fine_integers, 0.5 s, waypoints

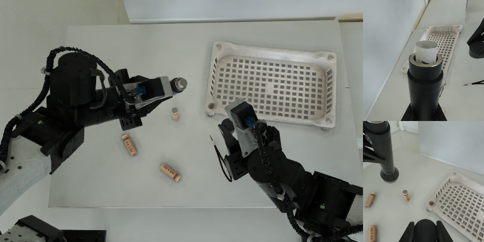R 224 -50 150, 77 48 -43, 53 -85 0, 26. L 283 72 178, 40 -81 -44, -91 -27 -32, 21. Camera 1 4 853, 31 5 -95, 1 -100 -5
22398,-5016,15033,-23407,-6698,-14754,2632,28278,7216,17818,17556,-16087,13840,2115

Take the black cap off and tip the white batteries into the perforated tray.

21913,-8983,4199,-24678,-3043,-16065,1934,34466,1698,11151,17845,-24757,9734,0
